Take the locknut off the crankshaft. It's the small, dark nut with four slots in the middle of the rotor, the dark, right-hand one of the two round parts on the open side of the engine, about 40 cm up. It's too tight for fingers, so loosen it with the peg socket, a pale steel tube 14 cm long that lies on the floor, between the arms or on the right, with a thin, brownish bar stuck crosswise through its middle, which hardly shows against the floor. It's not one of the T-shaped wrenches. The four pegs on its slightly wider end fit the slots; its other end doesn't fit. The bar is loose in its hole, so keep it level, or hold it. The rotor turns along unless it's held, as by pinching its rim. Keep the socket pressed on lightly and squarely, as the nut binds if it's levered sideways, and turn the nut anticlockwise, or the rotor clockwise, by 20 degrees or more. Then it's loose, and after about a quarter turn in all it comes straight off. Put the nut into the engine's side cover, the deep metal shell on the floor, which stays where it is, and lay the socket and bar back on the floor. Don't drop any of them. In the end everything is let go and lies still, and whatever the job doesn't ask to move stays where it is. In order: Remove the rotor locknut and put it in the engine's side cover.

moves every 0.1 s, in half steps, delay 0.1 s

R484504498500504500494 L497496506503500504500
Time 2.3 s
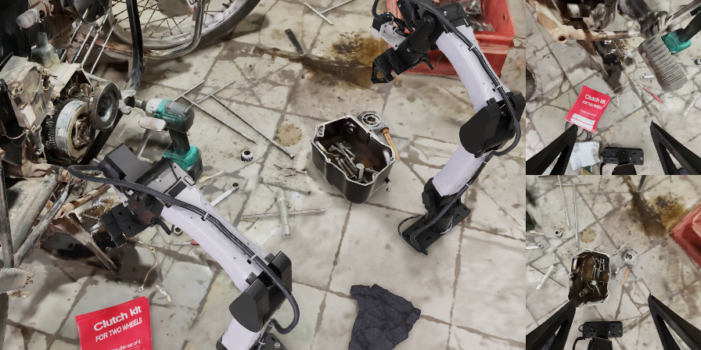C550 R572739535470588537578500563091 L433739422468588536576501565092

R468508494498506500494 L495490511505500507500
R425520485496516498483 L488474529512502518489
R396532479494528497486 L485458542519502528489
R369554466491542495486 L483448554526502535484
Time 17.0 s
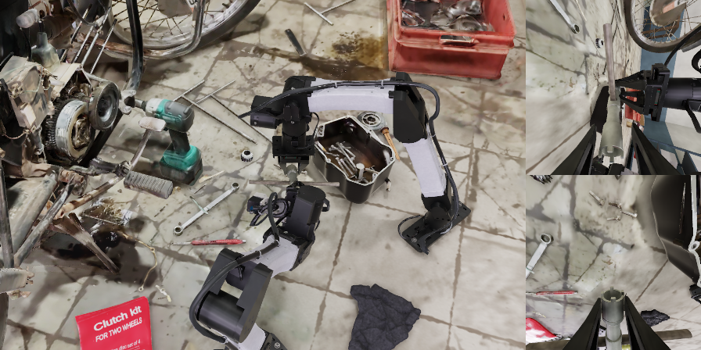C550 R514783492501600497600499502028 L516773470499539592510408539024

L500498500500498498478
L500498500500498498477
L500498500500498498477
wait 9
R498500502500500500507
hold
hold
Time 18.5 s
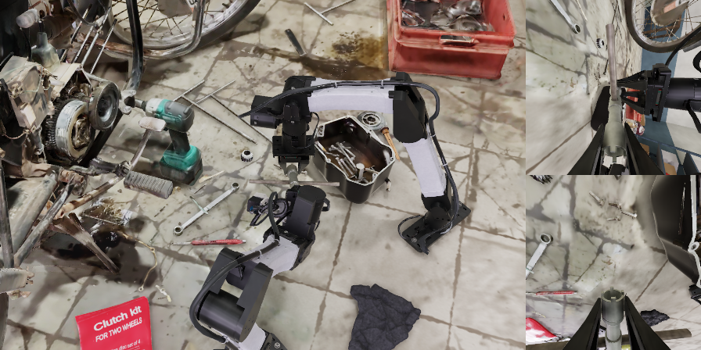C550 R515783492501600496600499502028 L516773470499539592510408539024

hold
hold
R498494500500500500518
R498486500500500502518 L498496500
R498464504500500502519 L500492502
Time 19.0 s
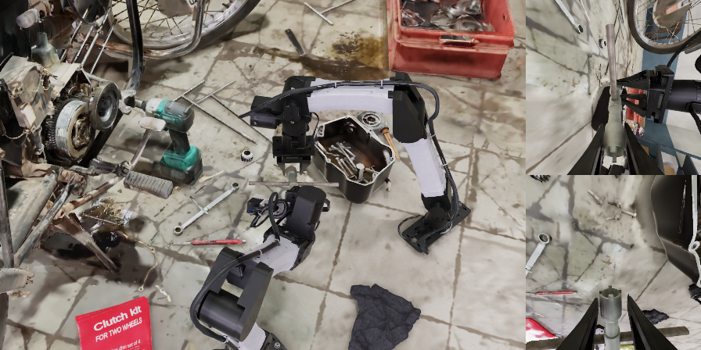C550 R515783492502600496600498502045 L516775469498541591508409541024

R497442506501500504509 L504484502506504501490
R502418514504498519505 L504482497506504503490
R513408524505498529500 L505482491506504503490
R536386539504498549500 L501476476
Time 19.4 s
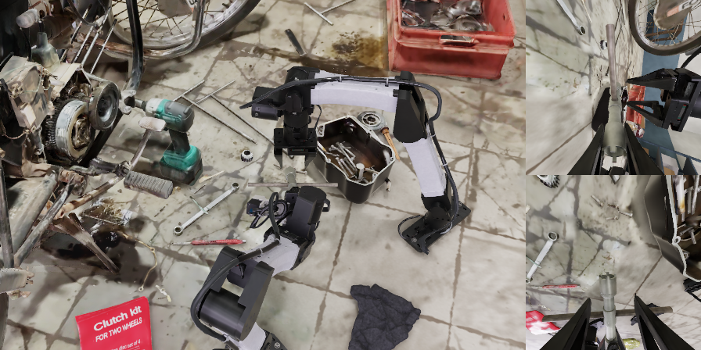C550 R516772494495600496600505500055 L515774469497540592508409540024

R555366547506496567500 L499466460
R559370546507494575500 L487444456506494499490
R552386535507490573500 L474428463509484495490
R508410515505488571505 L453398488515468490490
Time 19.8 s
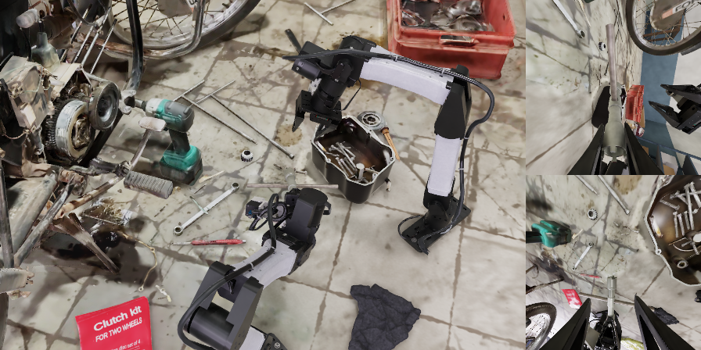C550 R523751503456590502590544497055 L514770463495541591509409541024

R472424499506486569505 L438362513524456487490
R433434484504486569500 L420340526530446488490
R413440473502488569500 L404340526529440492490
R405442470498492566500 L386358524526432499490
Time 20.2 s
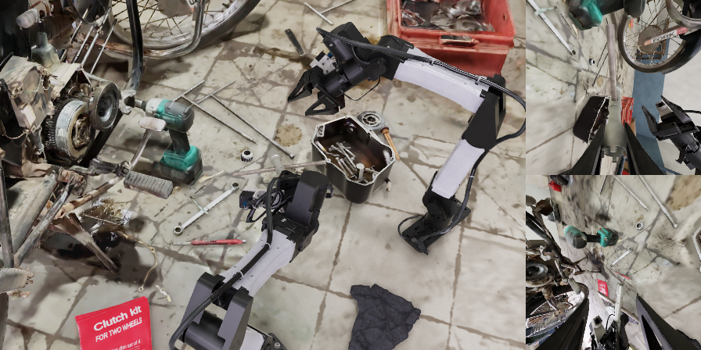C550 R511736507420560507560580505059 L505748466476532592495405531024

R404448462496492564500 L382376522522430505490
R406456464495494560500 L381396516517428510490
R405468466493496554500 L378404507515428512490
R401498470493498539500 L377416499514428514490
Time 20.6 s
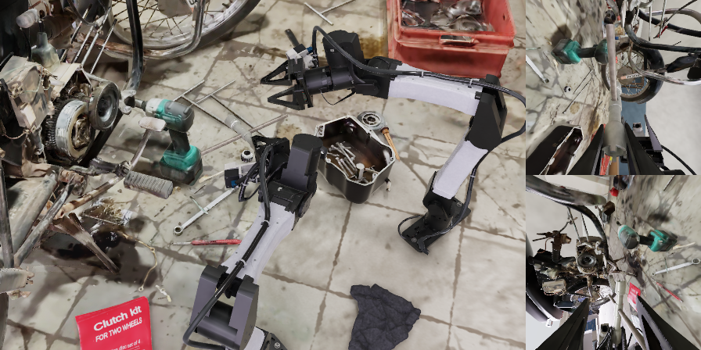C550 R493720502402518503518598510059 L488728472444521581489402518024

R398528473492500529500 L374424493512426516490
R398544475493502521500 L377440485510426517490
R398544473496504520500 L379452481508428519490
R400538480498506520500 L386468478502436520490
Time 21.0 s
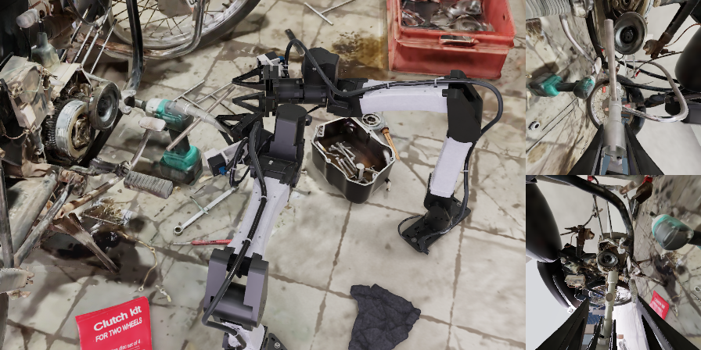C550 R473723496400496500496600507059 L465716472415507552491400500024

R398522479499508524500 L394480479494444519490
R398500481501508528500 L411492487486460514490
R400488480502508531500 L426502499480474512490
R410488481503508529500 L442506511483490508490
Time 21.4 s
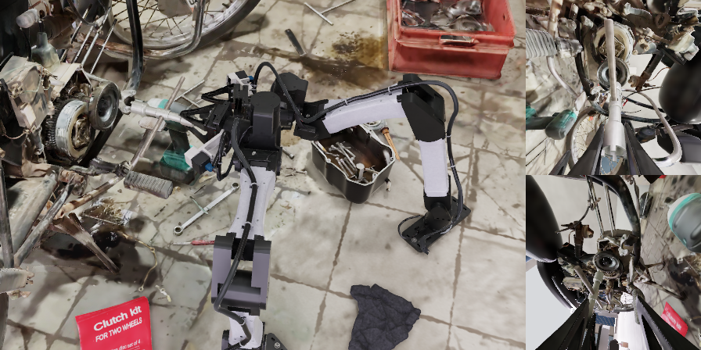C550 R457726492401483501483598507059 L451714470405501531497400496024

R417492484503506527500 L451506518483498504490
R439494488504506521500 L467506520484504502490
R459492493502506514500 L479504524488508503490
R480488496503506510500 L491504523490512503490
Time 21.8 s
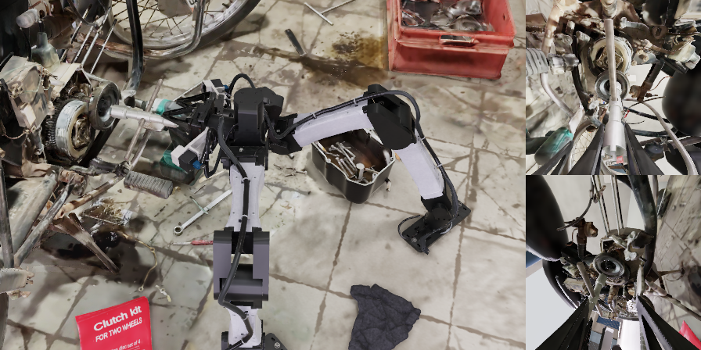C550 R445728490404473502473596508059 L445714470403501525499400499024

R492482497503506508500 L495504522490512501490
R497484496503504506500 L498506520490510501490
R497488496503504506500 L498506518492510501490
R497488496503504504500 L498504516494508501490
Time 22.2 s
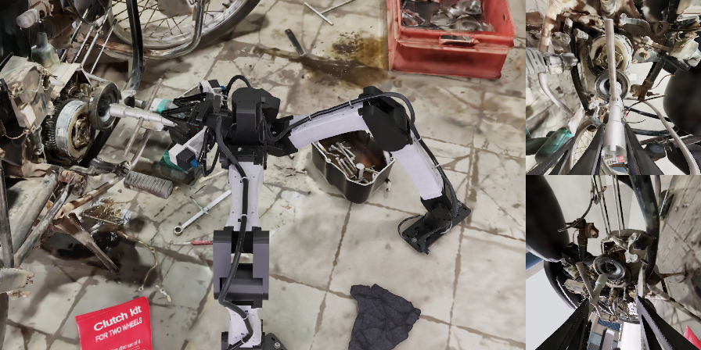C550 R445727490404471502472596508059 L445714470403501526499400500024

R495490495 L498504516494508501490
R497494496 L498504514494506501490
R496500498 L499504510496506501490
L499502506
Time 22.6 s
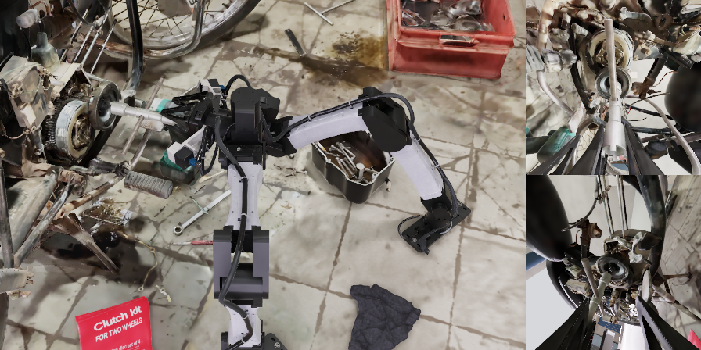C550 R445725489405470503470595509059 L444714472404501530499400502024

hold
hold
hold
L499502496
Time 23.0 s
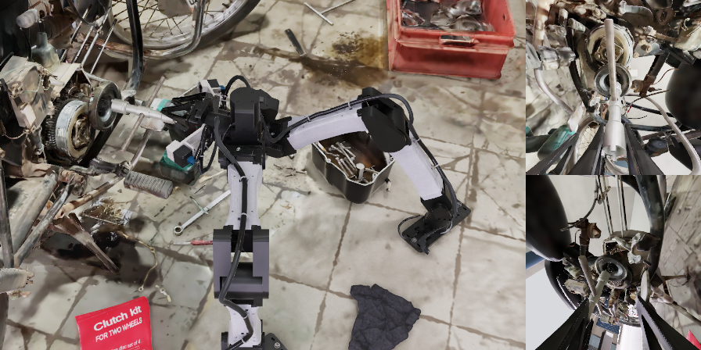C550 R445726489405470504470595510059 L444714473405501530500400502024

L499502496
L500502496
hold
L500502498
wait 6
L498504500
L496504500498500500490
L492504501
L488504501496498500490
L487506504
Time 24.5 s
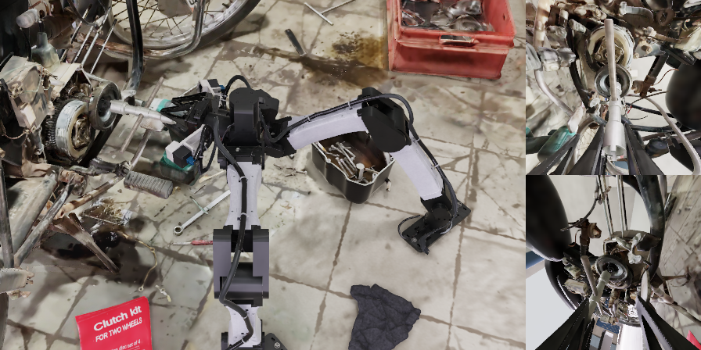C550 R445726489405470504470595510059 L443714472404501529500400503024

L487506506496500501490
L487506508
L487508510494502501490
L488514513492502501490
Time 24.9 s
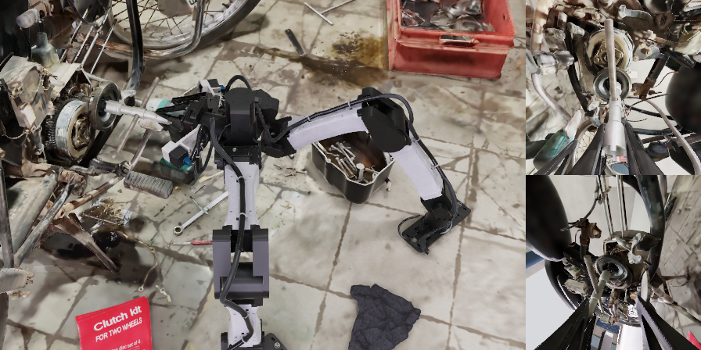C550 R445726489405470504470595510059 L441714472404501529500400502024

L492514513492502501490
L496514514492502501490
L498514514494502501490
L498514514494502499490
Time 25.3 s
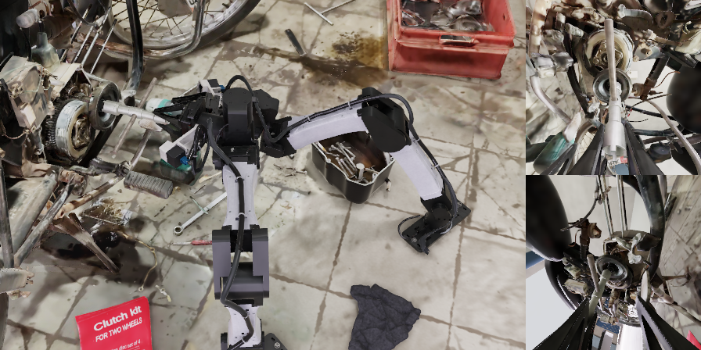C550 R445726489405470504470595510059 L441714472404500529501400503024

L499516512492502499490
L499516512494502499490
L499508510
L497504506
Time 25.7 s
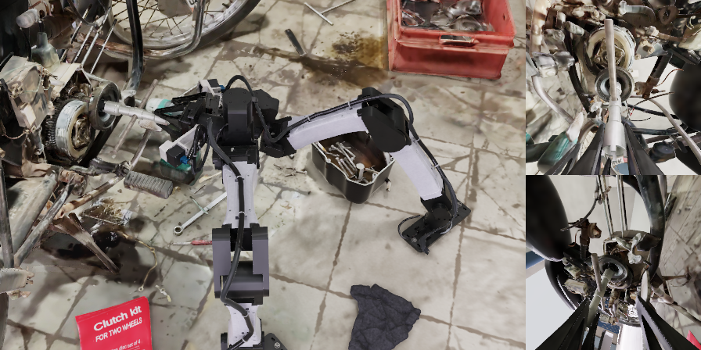C550 R445726489405470504470595510059 L440716473405501530500400506024

hold
hold
hold
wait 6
L492498501
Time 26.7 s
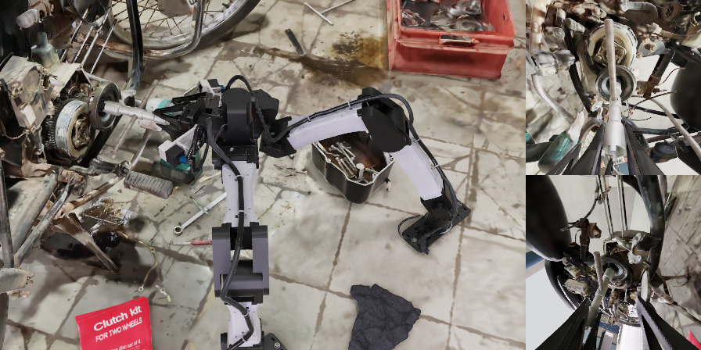C550 R445726489405470504470595510059 L440716473404502529500400506024

L492498503
L492498503
L496496503
L496496503
L496496503
L494496503
L494496503
L494496503
L496496503
L498496504
L498496504
L500500500
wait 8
L502500502
L504498502
L504498502
L506496503
L507496505
L507496505
L509494505
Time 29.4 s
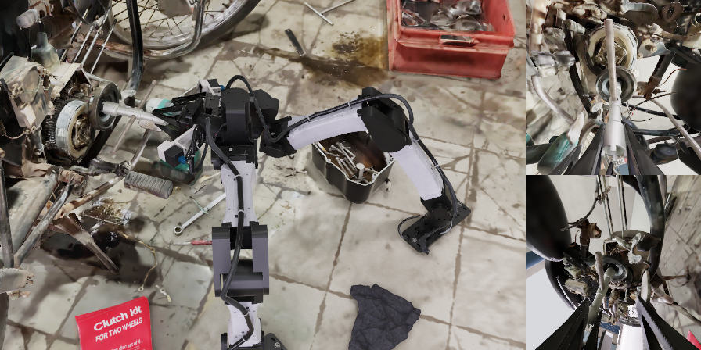C550 R445726489405470504470595510059 L440716474404502529500400506024

L512494503
L512494503
L512494503
L512494503
L514494504
L512494501
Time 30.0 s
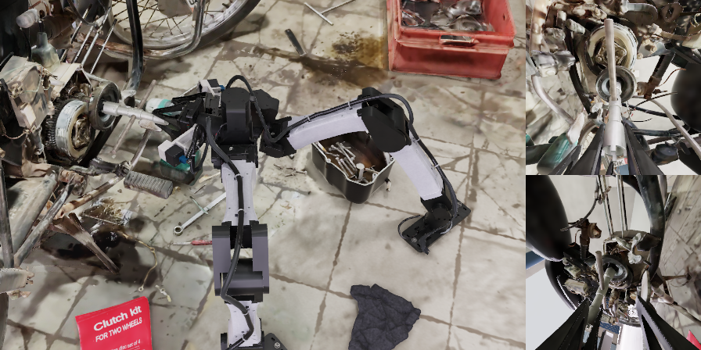C550 R445726489405470504470595510059 L440716474404502529500400506024

L500500500
hold
hold
hold
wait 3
